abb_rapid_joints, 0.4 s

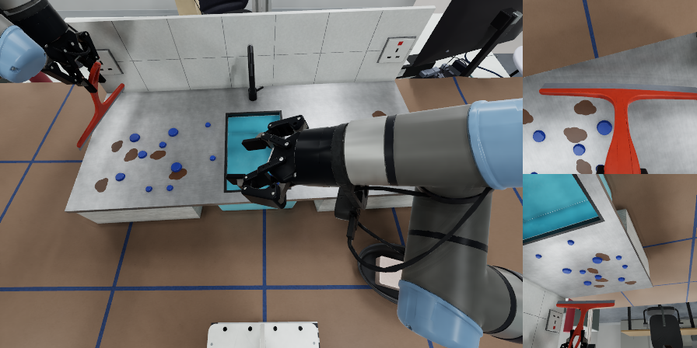R joints 25 -61 119 -47 96 -167, 359 31 374, 29 81 -51, -94 34 -1, 65. L joints -72 -124 -92 -75 -144 254, 636 396 301, -6 -18 -98, 97 -23 -2, 35. Camera 154 -2 700, 49 0 -87, -2 -100 -1
T_ROB_R: MoveAbsJ [25.3,-60.5,118.6,-46.7,96.5,-166.7], vmax, fine, tool0;
T_ROB_R: g_MoveTo 65.1;
T_ROB_L: MoveAbsJ [-71.6,-123.8,-91.8,-75.1,-143.7,254.3], vmax, fine, tool0;
T_ROB_L: g_MoveTo 34.9;

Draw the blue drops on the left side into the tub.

T_ROB_R: MoveAbsJ [25.3,-61.8,119.3,-47.1,96.9,-166.6], vmax, fine, tool0;
T_ROB_R: g_MoveTo 80.6;
T_ROB_L: MoveAbsJ [-70.6,-123.0,-90.7,-78.4,-143.4,252.6], vmax, fine, tool0;
T_ROB_L: g_MoveTo 0.0;
